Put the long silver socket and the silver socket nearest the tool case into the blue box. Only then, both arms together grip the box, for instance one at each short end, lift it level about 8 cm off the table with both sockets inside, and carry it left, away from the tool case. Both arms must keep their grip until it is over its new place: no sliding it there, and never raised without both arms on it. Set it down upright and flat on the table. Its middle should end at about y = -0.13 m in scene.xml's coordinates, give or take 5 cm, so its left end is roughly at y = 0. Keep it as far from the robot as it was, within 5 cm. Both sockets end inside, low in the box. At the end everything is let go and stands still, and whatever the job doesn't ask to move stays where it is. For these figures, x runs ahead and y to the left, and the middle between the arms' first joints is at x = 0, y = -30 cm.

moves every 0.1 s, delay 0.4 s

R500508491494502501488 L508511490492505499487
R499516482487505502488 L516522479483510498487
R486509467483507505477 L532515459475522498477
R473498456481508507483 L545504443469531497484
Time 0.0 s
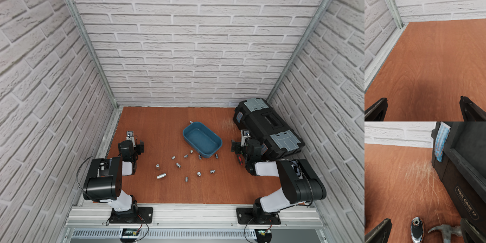C551 R591704376502544590600494501088 L427705376479546586598514516087

R459491449481508510475 L553489436470538500475
R456494446479509511483 L556486435469542503483
R455499447478508511481 L557495432467543507481
R456502448478507510490 L558503428465544511490
R467500460483506507495 L556508426466543515494
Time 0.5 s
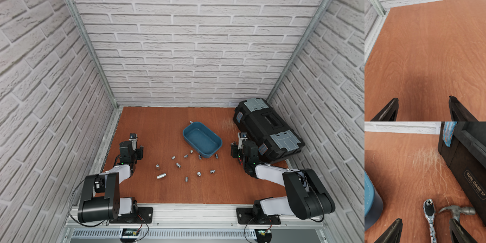C551 R583704367500555584600499501056 L435705366494561579599515496056

R475496472489504505500 L552506428469542519500
R491495486494505503500 L550509437477540520500
R500495495497506502500 L547514446483537521500
R503494500499505501500 L531521457487527517500
R502492502501504500500 L517519468491518514500
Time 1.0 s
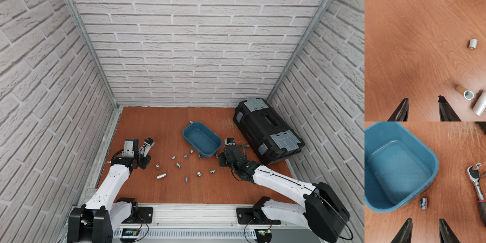C551 R559701349489571570599512503035 L457700346520584550580516442034

R501491503502503500500 L503509485496508508500
R500490504502503500500 L498504492498503505500
R500492503 L496502495498501503500
R501494502 L496502495498501503500
L497502494498501502500
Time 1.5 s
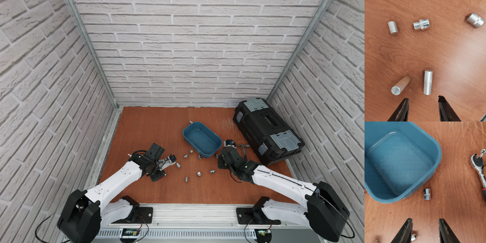C551 R558702346490574566599514499035 L475705328519595524544514411033

L497502494498501502500
L498502495498501502500
L498501496
L499501498
hold
